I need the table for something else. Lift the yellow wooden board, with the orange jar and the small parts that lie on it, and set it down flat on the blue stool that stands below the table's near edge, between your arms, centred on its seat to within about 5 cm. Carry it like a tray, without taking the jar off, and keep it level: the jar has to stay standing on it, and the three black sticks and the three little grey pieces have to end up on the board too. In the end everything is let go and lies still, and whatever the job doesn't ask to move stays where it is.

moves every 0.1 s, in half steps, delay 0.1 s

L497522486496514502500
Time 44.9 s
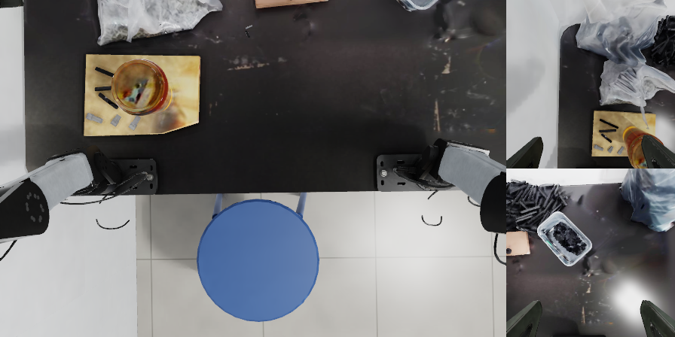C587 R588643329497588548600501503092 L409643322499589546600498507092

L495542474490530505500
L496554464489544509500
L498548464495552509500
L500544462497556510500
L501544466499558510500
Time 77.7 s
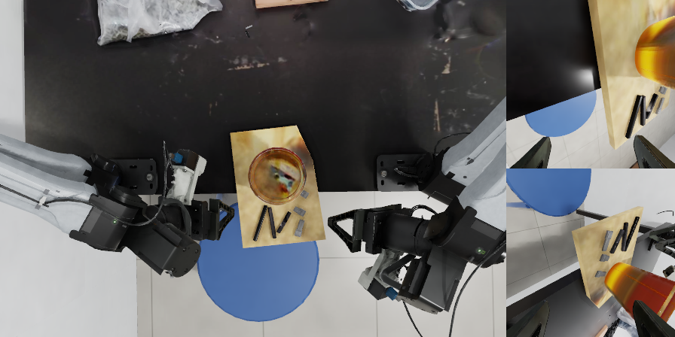C587 R535699238433574509426433495079 L478707240552585508585448496078

R485498508504506522500
R485492510502508518500
R485488510497510514500
R487488509497510510500
R489490509499510508500
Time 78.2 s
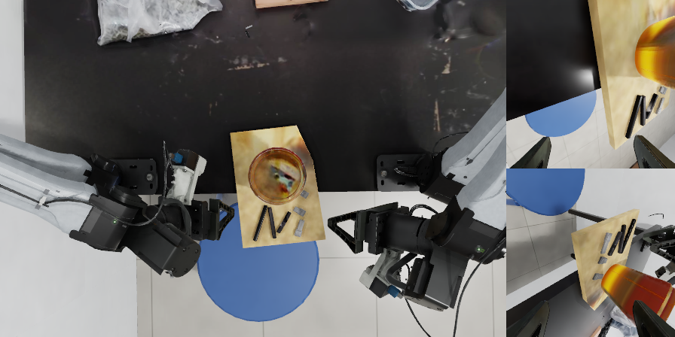C587 R534699238429570509430429492079 L478707240552585508585448496078

R489490507499510508500
R489490507499510508500
R489488507497510510500
R489488507497510510500
R489488507497510508500
R489488507499508508500
R489488507499508508500
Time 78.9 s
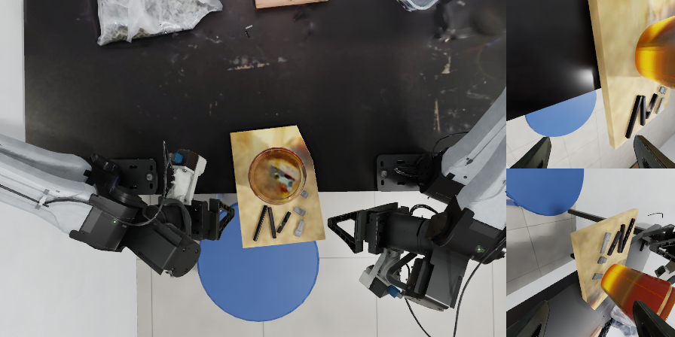C587 R534699238429570509430429493079 L478707240552585508585448496078

R489490507499508508500
R489490507499508508500
R482514504501506508500 L517508492493496487500
R476540500505504508500 L533518487485494473500
R473554507509502507500 L535534490483490470500
R472558517515504505500 L517556504490490479500
R478536520514504503500 L501550512497490490500
R478528518512504501500 L500546518500492496500
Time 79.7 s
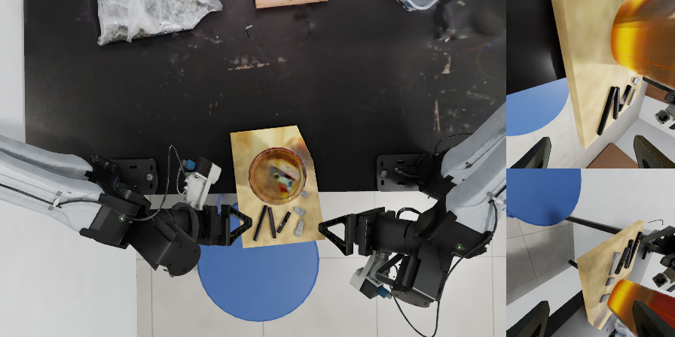C587 R530709235426567507432427492079 L488708235570571499571430507078

R473524513508506501500 L508540519499492494500
R477520512506506499500 L504538518502494498500
R482518516508504499500 L496542524504496504500
R481512514506504499500 L498536524505498506500
R479508512504506500500 L498534522505500506500
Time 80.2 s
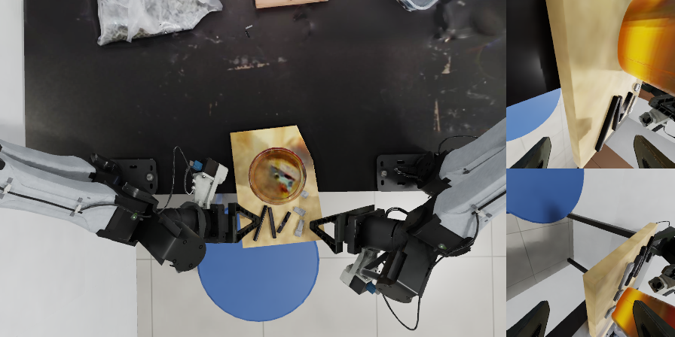C587 R527713235426567507433426491079 L492711235574567500567426512078

R483508514504506500500 L494530517505502506500
R483506512504506500500 L493526513505504506500
R481504512504506500500 L495526513505502506500
R479504512504506500500 L499524512505502506500
R481500510502506502500 L499518510505502506500
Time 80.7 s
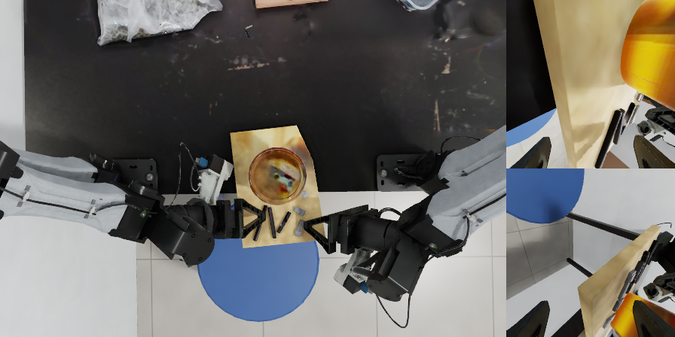C587 R524714235426567508432427490079 L494713237573568501568427511078

R487500511502506500500 L497512508
R491500511502506502500 L499506506
R491498511500508502500 L498504504
R491498511500508502500 L498504504
R491498511500508502500 L498504504
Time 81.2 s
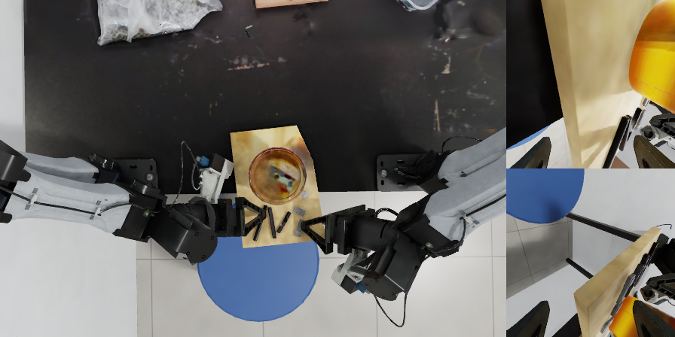C587 R524714235426567508432427489079 L494714237572569502569428510078

R491498511500508502500 L498504504
R491498511500508502500 L498504504
R491498511500508502500 L498504504
R491498511500508502500 L498504504
R493498509500506502500 L498504504
R495496507 L498504502
R496496504 L496506502
R496496502 L496504502
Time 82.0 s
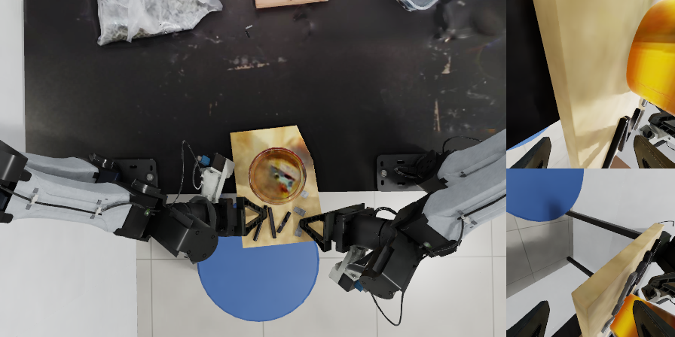C587 R523714236427567510432427490079 L494714237572569501569428510078

R496496502 L496504502
R496496502 L496504502
R496496502 L496504502
R496496502 L496504502
R496496502 L496504502
R496496502 L496504502
R496496502 L496504502
R496496500 L496504502
R498496500 L496504502
R498496500 L496504502
R494498501 L496504502
R490498503 L496504502
R490500505 L496504500
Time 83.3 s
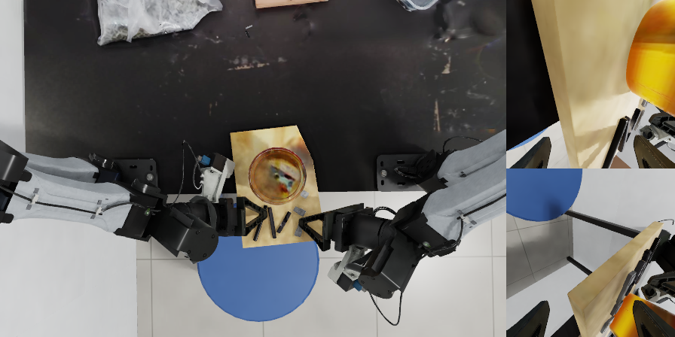C587 R522714236426567510432427491079 L494714237572569501568428510078

R491502507 L496504500
R496504504 L496504500
R502506502 L496504500
R504508500 L496504500
R504508500 L496504500
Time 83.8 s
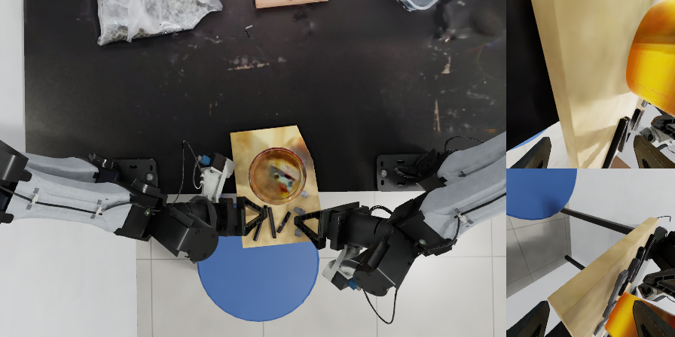C587 R520713237425566511434426492079 L494714237572569501568428510078

R504508500 L496504500
R506508499 L496504500
R504506500 L496502500
R504506502
R504506502
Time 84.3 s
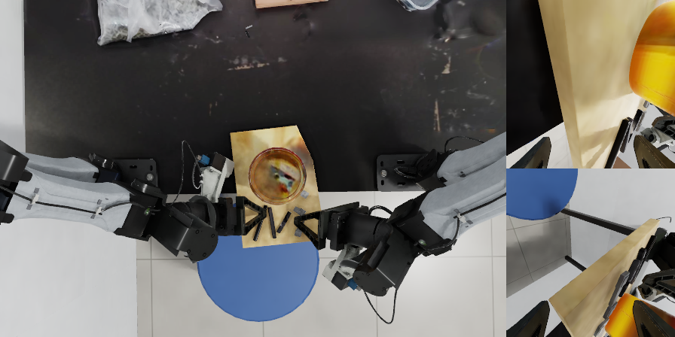C587 R520714237426566511433426491079 L494715238572569502569428509078

R504506502
R504506500
R504504500
R504504500
R504504500
R504504500
R504504500
R504504500
R504504500500500498491 L500500502500500498491
R504504502500500498491 L500500502500500498491
R504504502500500498482 L502498500498500498482
R504504502500500498482 L506494497498500498482
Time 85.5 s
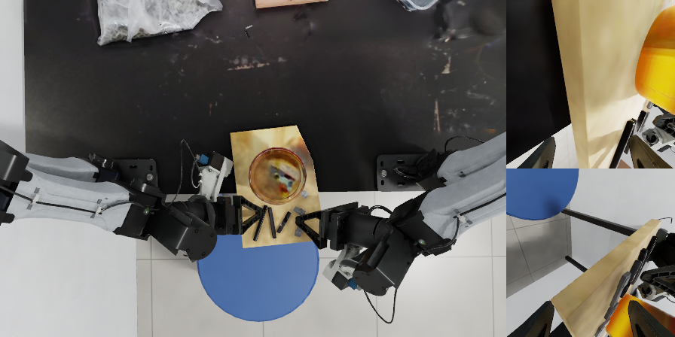C587 R520714237426566511433426491063 L493716238572570502569429509062

R502502502500500498482 L506494497498500498482
R502502502500500500482 L506494497498500498482
R502502500500500500482 L506494497498500496482
R502500502500500500482 L504496498498502498482
R502500502500502500482 L502500498500502500482
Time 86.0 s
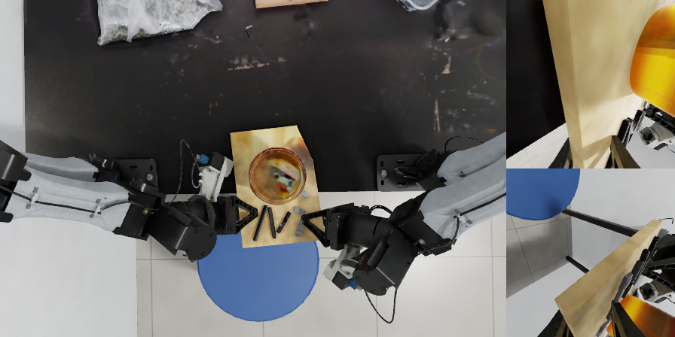C587 R521714237426567510433427491037 L494715238573569502568428510034

R500500500500502500482 L502500498500502500491
R500500500500502500491 L502500498498502500491
R500500502500502500491 L502500498498502500491
R504494502500502500491 L502496496
R506490501 L504490496
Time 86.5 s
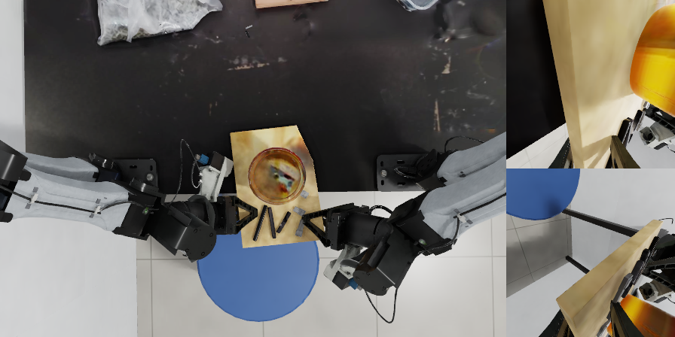C587 R521714237426567510433427491037 L494715238573569502568428510034

R504482502 L504484496
R502480500 L503480494
R501476494 L505474489
R501472488498502498490 L505470487
R498466482498504498490 L505464485500508500490
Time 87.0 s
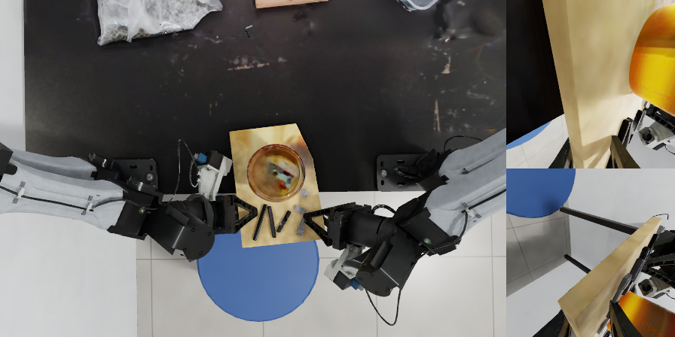C587 R521710238425565512434426492036 L494711238573568502568427511034

R498462476498506498490 L504460481500510500490
R498472478 L504470483500508500490
R498484484 L505480485500506500490
R499492488 L505488489
R499492490 L507488489
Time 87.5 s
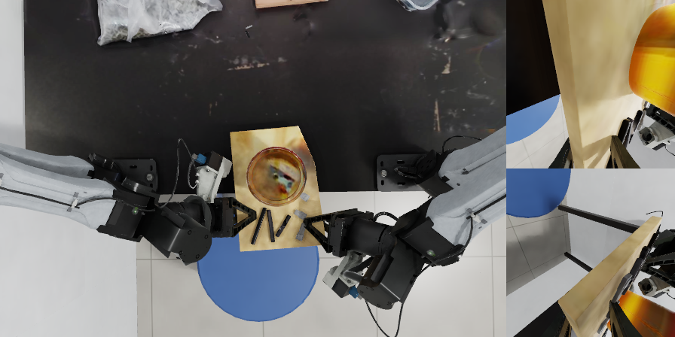C587 R521706236426565514434425494035 L493708237573568500568427509034

R499494490 L507490489
R501494490 L507490489
R501494490 L507490489
R499494490 L507490489
R499494490 L507490489
R499494490 L507490489
R501494490 L507492491
R501494488 L505492491
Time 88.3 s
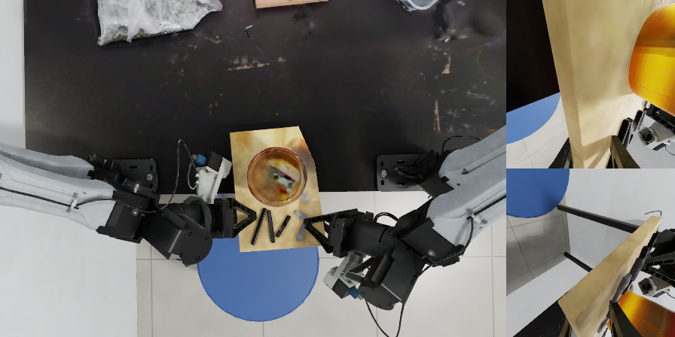C587 R521706236425565514434425494035 L493707237573568501568427509034

R499496490 L505494493
R499496490 L505494493
R499496492 L505494493
R499496490 L505494493
R499496492 L505494493
R499496492 L505494493
R499496490 L505494493
R499496490 L504496496
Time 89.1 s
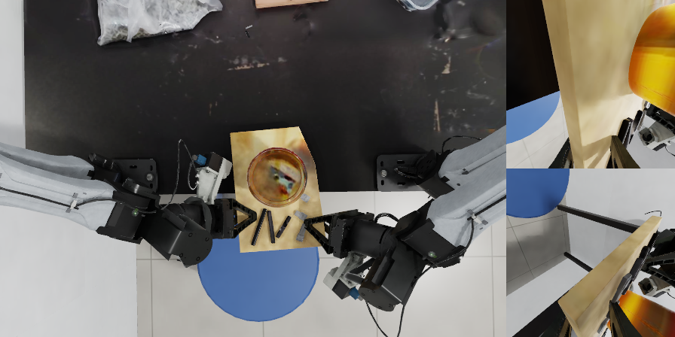C587 R521706236425565514434425494035 L493707237573568501568427509034

R499496492 L504496496
R499496492 L504496496
R499496492 L504496496
R499496492 L504496496
R499496492 L504498496
R497498492 L504498496
R497498492 L504498496
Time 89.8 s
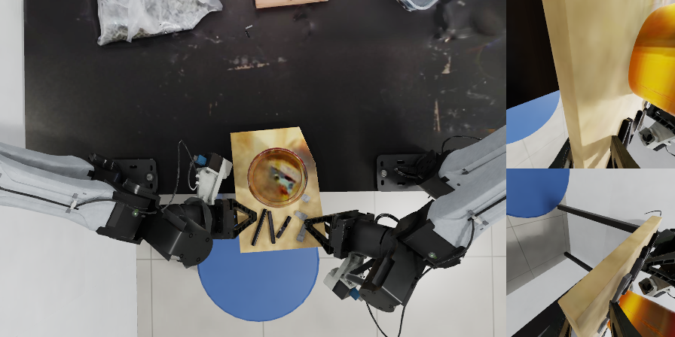C587 R521706236425565515434425494035 L494707237573568501568427509034

R497498492 L504498496
R497498492 L504498496
R497498492 L504498496
R492498465498508498490 L498498476500514500490
R485498435498518498490 L492498457500524500490
R483496435496518500490 L492500459498524502490
R481496430492520501490 L491500453496526502490
R482496423494522499490 L490498445496528500490
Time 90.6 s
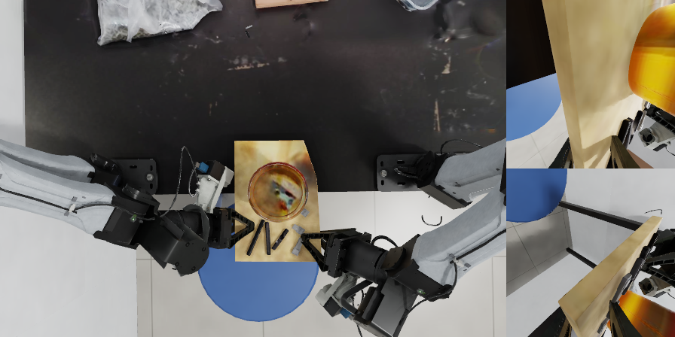C587 R520706228427565523433425499035 L492707232573569496569427501034

R483498433492518499490 L491500453494522501490
R483500431490518499490 L491502449492522503490
R482498425492518499490 L490500445494524501490
R477500414494520499490 L487502435496526500490
R477502412492520499490 L487504431496526502490
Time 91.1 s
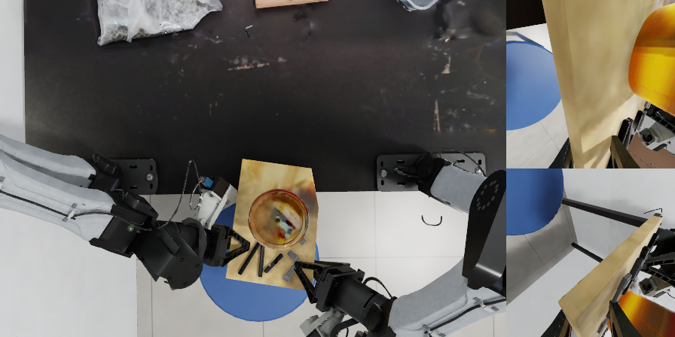C587 R516705213432565535434425510035 L490707221571568483568427489034

R479502414494518499490 L487502431496522502490
R479502416494516499490 L489502431496520502490
R479512416494512499490 L487514429496518500490
R482524417494510499490 L487526429496516500490
R486522441496506498490 L491522449498512500490
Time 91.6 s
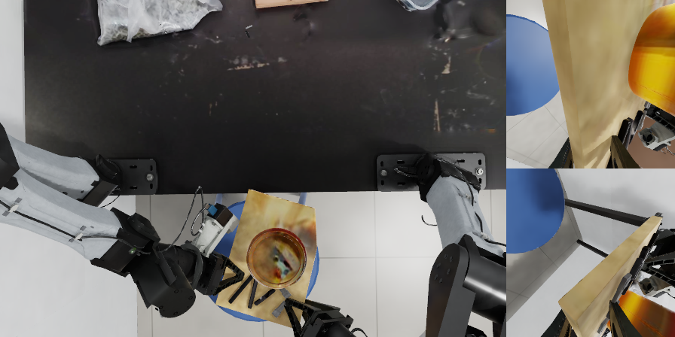C587 R513707198436565541436425518035 L488708209568569475567428482034

R489532449496504498490 L491532455498510500490
R489542447498504496490 L491542453500510500490
R486548445 L489548453500510500490
R487560453500504496490 L488558459502508500490
R492566457 L490564463500508498490
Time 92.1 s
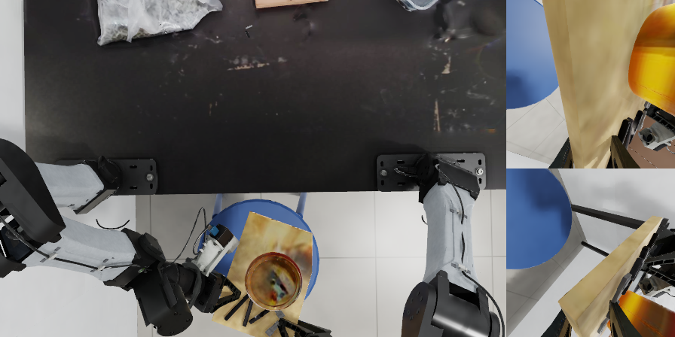C587 R510717185438565544438425523035 L486718198566569470566428479034

R493552469 L493552475500506500490
R496558482 L495554486
R499564486 L495562488
R499580486 L495578490
R497588490 L493584495
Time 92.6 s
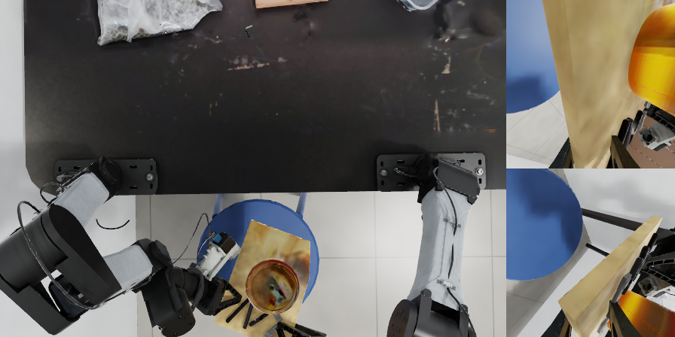C587 R509731181438565544438425524035 L485732194566568469565427479034

R497560494 L494556497
R497558494 L494554497
R499564492 L493562495
R497558492 L494554497
R498568498 L490560503
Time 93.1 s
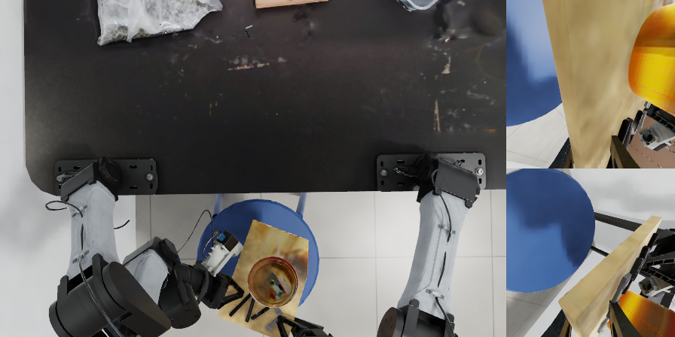C587 R510743180438565544438425523035 L486745193566568470565427479034

R496570496 L490566501
R496560496 L490556501
R498566500 L490560505
R496570498 L490564503
R496558500 L490552503
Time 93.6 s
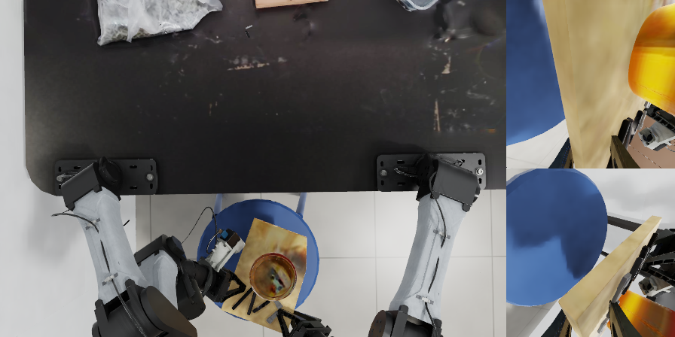C587 R510758179439566544437426524035 L486760192567568469565427480034

R496564504 L489556507502506502490
R496568500498500498490 L488562505500506502490
R496564502 L486558505500506504490
R496562504 L487554509500506504490
R496552502498500500490 L487546507500506504490
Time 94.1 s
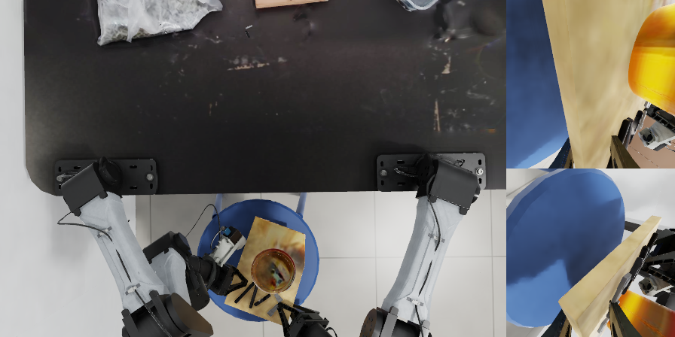C587 R510770179438566543437426524035 L486772192567568470565427480034

R496550502 L487544507498506504490
R497546506498500500490 L487536509498506504490
R496538504496502498490 L487530509498506504490
R496534504 L487524509499506506490
R496524504 L487514509501506506490
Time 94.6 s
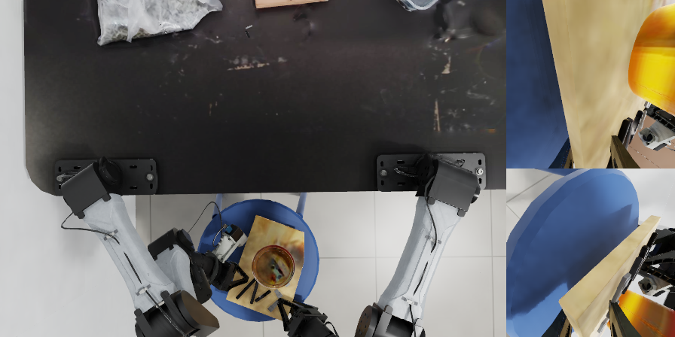C587 R510778179438566542438426525035 L486781192567567468565426482034

R496520504498500500490 L487512509499506506490
R494520505496500500490 L487512509499506506490
R496524504 L485516510499506506490
R497522506 L485514510499508506490
R497522506496500500490 L487514511499508506490
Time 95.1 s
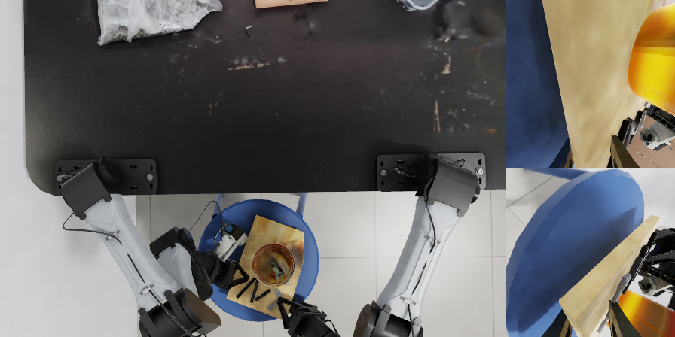C587 R510781179438567541438426526034 L486784192567567467565426483034

R497520506 L487512511497508506490
R497516508 L485506510499506506490
R499512512 L485502512501506506490
R499510510 L485500514502506504490
R499510512 L487500513502506504490
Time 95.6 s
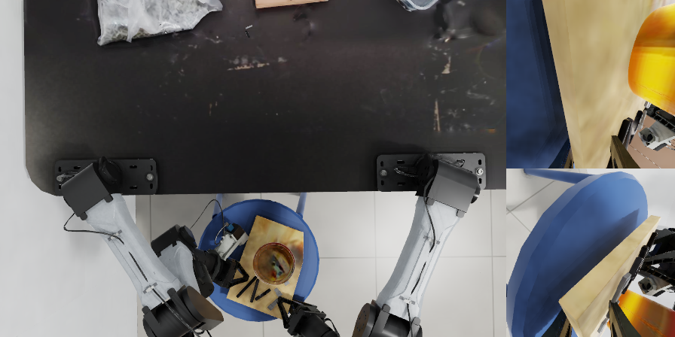C587 R510783178437567539439426529034 L486785191566566465566426485034

R499510512 L487500513502506504490
R499510512 L487500513502506504490
R499510512 L485500514502506504490
R499510512 L485498514503506506490
R499510512 L486498516503506506490
R499510512 L487498513502506504490
R499510514 L487498511502506504490
R499508514 L487498511502506504490
R499506512 L485498514502506504490
R499506512 L487498513502506504490
R499508512502500498508 L487500513502506504508
R499508512 L485502514502506504500
R501504512504500498514 L485500514502506504514
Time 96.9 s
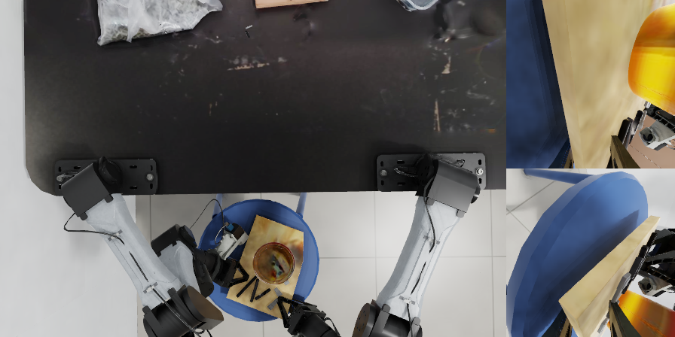C587 R510783178437567539439426528035 L486786192566566465566426484034

R501500510502502498507 L485496514502506504507
R498490504500500504511 L487492515501502506512
R500484502501500506507 L484492520501498508508
R502480504501502506518 L484486522501496506519
R506480501498502504514 L480486522499496508514
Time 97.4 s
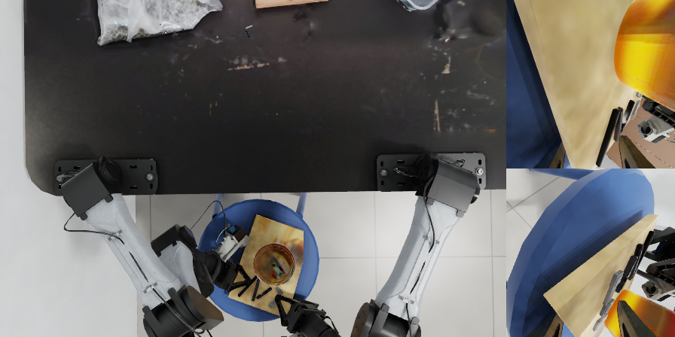C587 R510783179438568540437427527057 L487784190567565463563425482058

R512476497498502502519 L472486525501498510519
R518476494498502500513 L467484530501498512512
R521470492496502500513 L465478532501496512512
R525464489494502501507 L467472532501496510507
R527442487 L475450527499494508500
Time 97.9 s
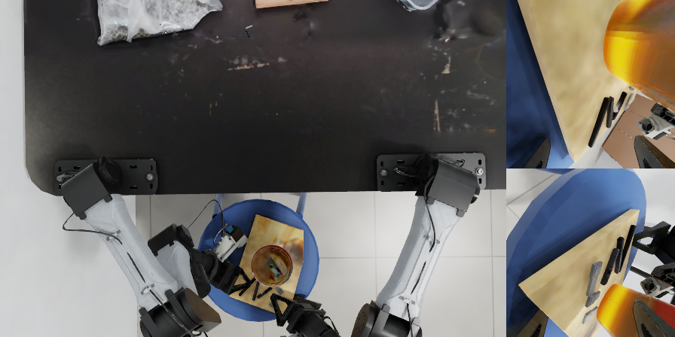C587 R510781181439568541437427526080 L484782191564566462564426480080

R526420481494500505500 L482426522496492504500
R513390469491500511500 L493402515494490503500
R501370454486500516500 L497392512494490501500
R499364450484500518500 L500390516494488501500
R500368458486500518500 L498392518494488501500
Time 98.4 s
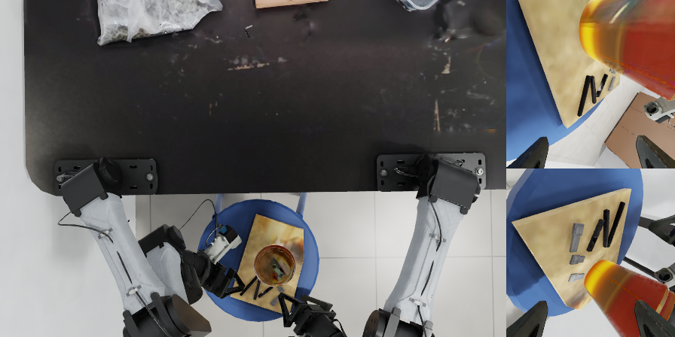C587 R515768182443570544433430525082 L481767192562569462566428477082

R501404466487500515500 L500424518496488500500
R499438472489500515500 L500454520496488500500
R500460476491500515500 L498480524496488500500
R502466480493500513500 L495484529498488502500
R500466478491498515500 L497484528498488500500
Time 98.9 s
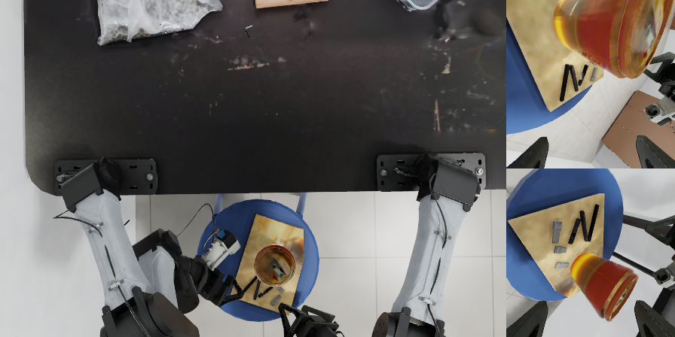C587 R515760181443570543434430526082 L481759191562568461566428478082

R500466476491498515500 L497484526498488500500
R500466476491498515500 L497484526498488500500
R497466474489498515500 L499484526498488500500
R497466474489498515500 L499484528498488500500
R497464474491498515500 L499484528498488500500
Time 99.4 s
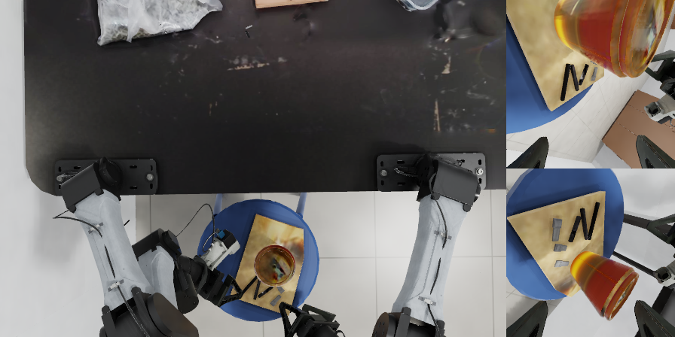C587 R515760182443570544433430525082 L481759190562568461566428478082

R497464472491498515500 L499484528498488500500
R497464470489498515500 L499484528498488500500
R497464470489498515500 L499484528498488500500
R497464470489498515500 L504484520496488498500
R497464470489498515500 L507484509496492498500
